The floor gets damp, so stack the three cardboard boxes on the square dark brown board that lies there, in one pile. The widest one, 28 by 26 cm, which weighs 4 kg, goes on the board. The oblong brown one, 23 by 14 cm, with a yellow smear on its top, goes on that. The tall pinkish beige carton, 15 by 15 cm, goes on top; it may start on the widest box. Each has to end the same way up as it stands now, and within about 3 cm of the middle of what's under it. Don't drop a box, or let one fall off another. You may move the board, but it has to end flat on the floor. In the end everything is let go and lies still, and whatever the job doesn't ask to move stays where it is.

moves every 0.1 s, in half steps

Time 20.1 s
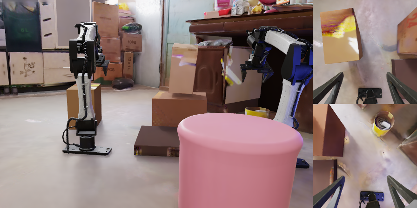C511 R621532575500587549600499501094 L427534591501588547600504492094

R468490526506488518500 L542490519511522486500
R438478553512476536500 L582480539523544469500
R411468577520464551500 L619472554532566459500
R399452593528458557500 L641466562538580454500
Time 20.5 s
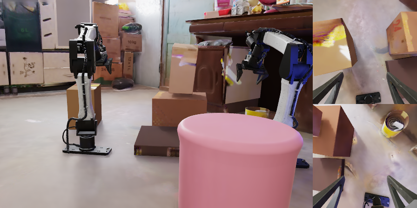C511 R613533581483586548599514510094 L436532595519583553597494476094

R391438597533454561500 L651462565544588456500
R388428597537450562500 L652458564547590456500
R388424597539448563500 L652452561553590458500
R390422596540446562500 L650448557557590459500
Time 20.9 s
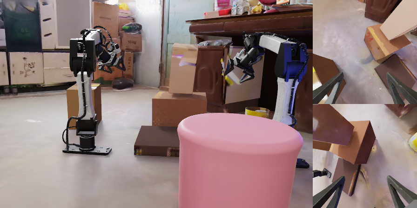C511 R599531594450572548586539531094 L455529605554566552578484439094

R391416591543444561500 L648446553562590463500
R392412590544444560500 L645444550566590464500
R396412585547442560500 L642444545571586468500
R397408581547442560500 L637440541574584468500
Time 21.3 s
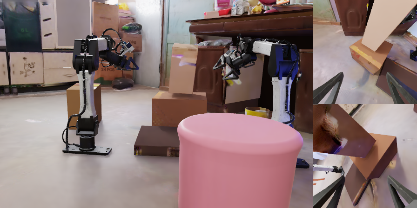C511 R585527609422548541563555555094 L475527614581544539546494411094

R403412570545442555500 L634434536581580468500
R411412561545446553500 L630426535586578468500
R422418544541452544500 L626424529592572467500
R432422532538456539500 L623428527595570467500
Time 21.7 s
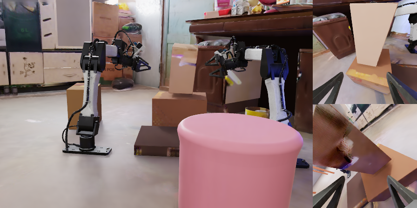C511 R573522621407523528536557574094 L494523623596522520515523404094

R444428524534462531500 L616436520592562467500
R455436520530466527500 L605442517590556470500
R463448516525472520500 L586450509580546473500
R466456513522474518500 L570456503570540475500
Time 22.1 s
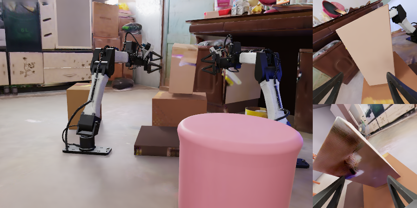C511 R566516626402509517519551584094 L510518629600505501498557418094

R476466506517482514500 L542468493548528483500
R486472499511486509500 L520478488529518490500
R493476496508492506500 L508486484517512496500
R495482496506494505500 L506488487510510498500
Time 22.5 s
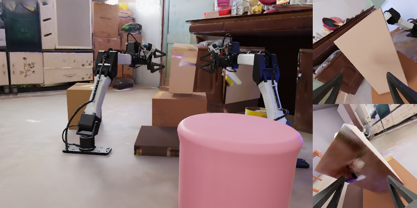C511 R564514626401505512513548587094 L514516630600500494496568427094

R496486499505494504500 L507492488507508498500
R496490499503496503500 L506494489506506499500
R497494500 L508502494503506500500
R497496500 L507504495
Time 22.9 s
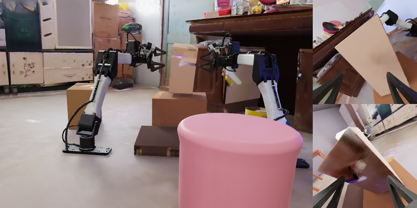C511 R564513626401503511511547588094 L514514628600499492495571430094

R497496500 L504508498
L502510501
L500506503
L500506503
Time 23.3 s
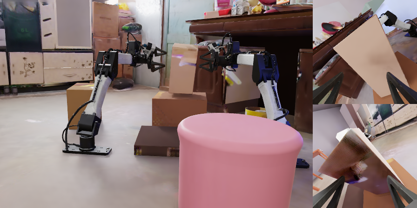C511 R564512626401503510510546588094 L514515628600499490494571430094

L500506503
L500504503
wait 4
R492500504500498500500 L511500496499496502500
R483500504502496501500 L525498492499492502500
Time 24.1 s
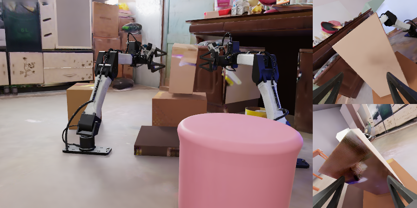C511 R563512627401503510510546588094 L515515628600500490493570429094

R477502502 L530498489499492502500
R478504498 L530496489502492501500
R478502495499496502500 L520494491502492501500
R481498495 L515494492500494500500
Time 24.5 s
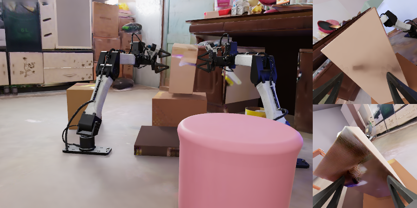C511 R561513627400502508508546588094 L520516626599501490492570429094

R462500484502492501500 L525494479500498500500
R445502473502488501500 L539494465501504498500
R443486466507486501500 L540480458508504496500
R442472460513486503500 L540464452512506495500
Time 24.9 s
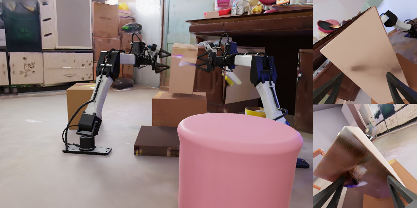C511 R560513627400502507507546588094 L520516626600501490493570429094

R444452458515488504500 L540448452514506493500
R443434456515490507500 L541430451512508492500
R445412447515490507500 L537404440513508490500
R446396437515490507500 L533386429513508490500
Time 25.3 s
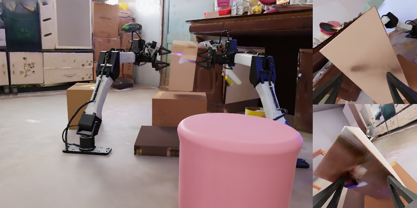C511 R560507626400500507507544589094 L520511625600499491494572431094

R446418440512490505500 L535408433511508493500
R448448447507490504500 L535436438507508495500
R447472454504488501500 L537458445503508497500
R448480457504488501500 L538466448504508495500
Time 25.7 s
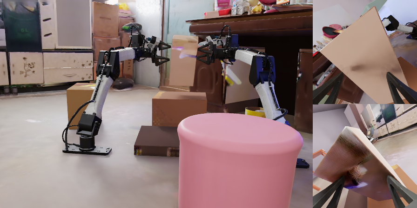C511 R560502625400500508507543590094 L520506624600499490494572431094

R448476457506488502500 L538464448505508497500
R448476457509490502500 L538462448507508495500
R448474457509490502500 L538462448508508494500
R448474457510488503500 L538462448509508495500
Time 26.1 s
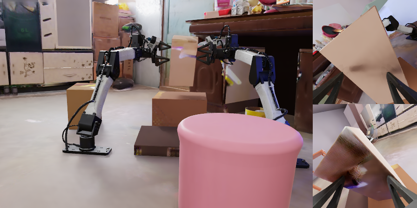C511 R559502625400500508507545589094 L520506624600499490494572430094

R450474456510488503500 L538462448509508495500
R451468428510488500500 L531454422509506495500
R451460402510488500500 L524448395509504495500
R451460371511488499500 L517446366512502495500
R454444342517486498500 L512428341519502493500
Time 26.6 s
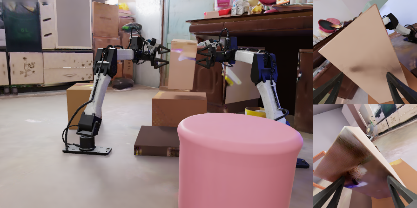C511 R558507619400503506506552585094 L519510618600502493493566425094

R457430319527484496500 L507416316527500489500
R461430309529484496500 L500418305529500490500
R462444302528482492500 L497430300528498492500
R466460303525482489500 L494446303525498495500
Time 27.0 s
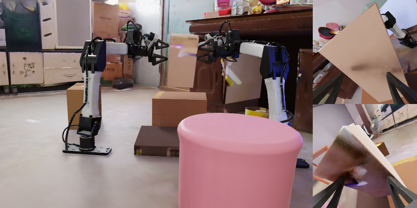C511 R555499596400507500503547588094 L516504594600503496495570428094

R468474310521482487500 L492462312519496495500
R472488318518482484500 L492476322515496497500
R475500339516486484500 L492490343511496496500
R478510357513488485500 L493502364508494496500
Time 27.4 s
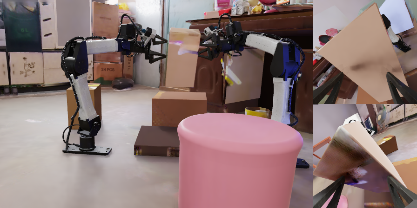C511 R552496570401514492499543590094 L513500567600503499497573432094

R477526364513490485500 L494520373505494494500
R478536367513490485500 L492532374504494493500
R475540367513490487500 L492536371502494491500
R474534372515490492500 L492532374502494488500
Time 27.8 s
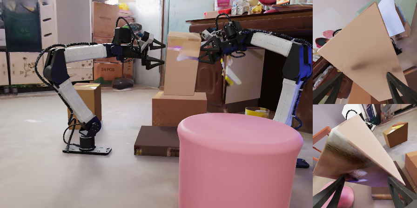C511 R548502548404525485497544590094 L510507544600504499497573432094

R474524390515494497500 L493524390500492487500
R473514410516500503500 L493518408500490484500
R474502431515504507500 L495514431497484485500
R472492443515508513500 L494510441496482483500
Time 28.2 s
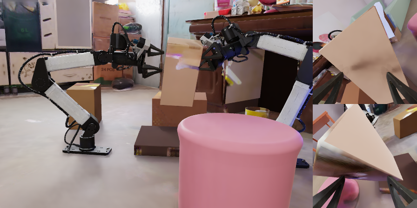C511 R546510528409534477495544589094 L508514523600504496495573431094

R470480452516510518500 L494502448494482482500
R468472458516512524500 L494498451493482481500
R467462462516516531500 L493492455492480478500
R464454462515516536500 L490490455491480477500
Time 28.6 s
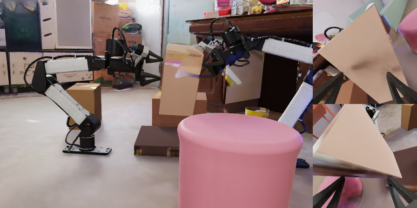C511 R545517514412540475495545589094 L507521510600506497494573432094

R462454458511518540500 L493498452488480480500
R462452458507520542500 L497506451487478481500
R461454452503522547500 L499516445487478484500
R462450448499524548500 L503524437486476486500
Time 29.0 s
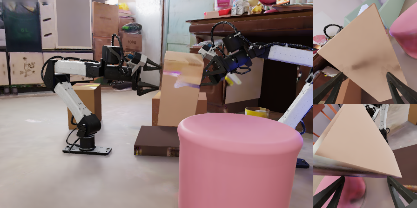C511 R543525500413542474495544590094 L505529496600507498493574433094

R464452447495526553500 L500526438483474486500
R461448450491530555500 L497524441480474486500
R462444471490532559500 L498518462477474484500
R464438491486534561500 L497510482471474481500
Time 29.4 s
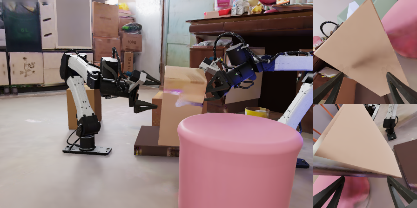C511 R543537484414544473494543590094 L504543480599512501491578438094

R464438515486534564500 L499514504470474480500
R467438524485534565500 L500516513465478479500
R473414532486530564500 L503494515465482479500
R475388536486528561500 L503468515465486479500
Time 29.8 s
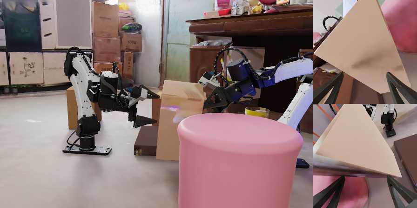C511 R542549481412543478497542590094 L504554479599513508494579439094

R477362538485524563500 L503442515465490476500
R477358538486524561500 L503436515465492476500
R478364536487524559500 L504440517467492478500
R478368536488522558500 L504444517468492479500
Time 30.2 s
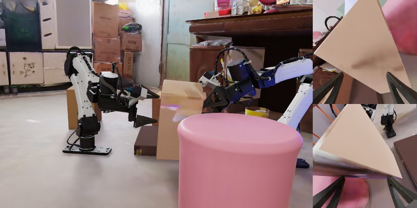C511 R542548481411541478498544590094 L504553478599512509496578437094

R478368536488522558500 L504444517468492479500
R478368536490522559500 L504444517468492479500
R478386536490522559500 L503462515468492482500
R478402536490522559500 L503480515468490482500
R476418535490522556500 L503494515468488482500
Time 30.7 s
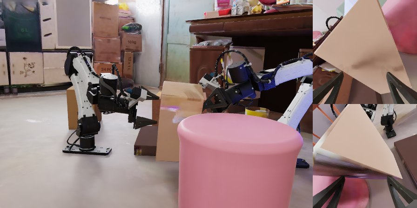C511 R542550482411539478497544590094 L504556478599512509496577437094

R475426534489520554500 L506500515467488483500
R472420531489520554500 L504492514467488483500
R469416529491518552500 L504486511466490482500
R466414529489516551500 L504482511466490482500
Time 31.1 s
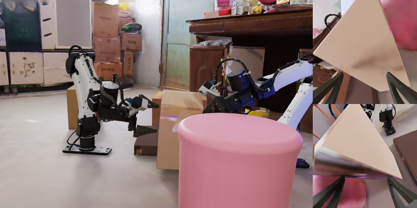C511 R542557482411540478498544590094 L504563479598514512496578437094

R467416527490514549500 L505482512466490482500
R467418527492512548500 L505478509467490483500
R467420527491512545500 L505476509468490482500
R474436525496512536500 L505476507472494484500
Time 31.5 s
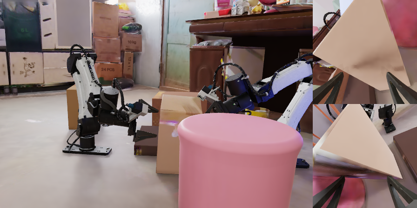C511 R541561482411541478498545589094 L503567479598514514498577436094

R481460523498512524500 L503484505478498489500
R500490513501504511500 L496490505482502493500
R519520503501498498500 L486496504485506493500
R544520503 L462496505483526496500
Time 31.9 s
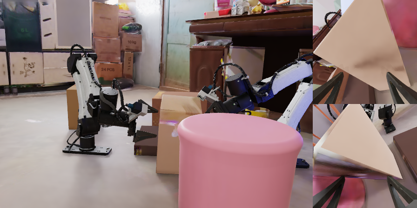C511 R542561482411541478498545589094 L503568479598514513497577436094

R568518502500498500500 L439494504480544496500
R560514506 L448484503481538495500
R539506509 L470482496484524494500
R518516512 L491496492494512498500
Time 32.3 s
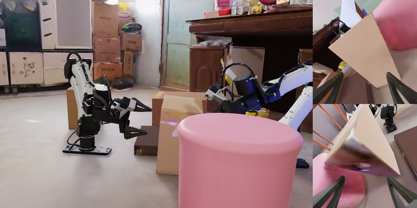C511 R548560481411538475495546589094 L496566480599513496488571431094

R514526514504504495500 L495504496497506500500
R513522513503504497500 L494500501
R513522513 L495498503
R511514509 L496496505
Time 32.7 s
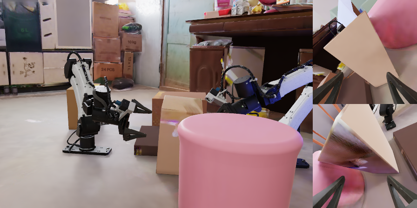C511 R549563482412541475496545589094 L496568479599514494486572432094

R506502508 L497492503495500496500
R502496507 L499488502494500495500
R501498506 L500488500495500496500
L500490500495500496500
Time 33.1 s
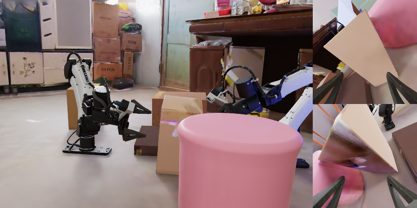C511 R550563482412540476496545589094 L495568480599514494486572432094

L500490500
L500492500
L500496500
hold
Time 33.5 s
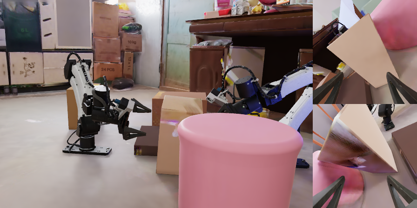C511 R550563483412540477497545589094 L495566480599512494487571430094

hold
hold
hold
R510508513505506491460 L497502532495496503460
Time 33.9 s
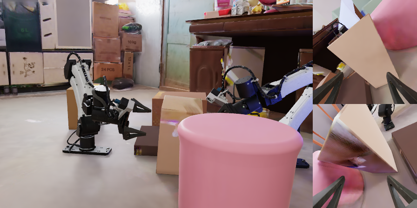C511 R550563483412541477497544590085 L495566480599512493487570430085

R520518529508512484460 L496502561489494507460
R532528550516520472460 L496504593487490510460
R540528564519524464460 L499516608486486517460
R545532587530532452462 L501536599489488522462
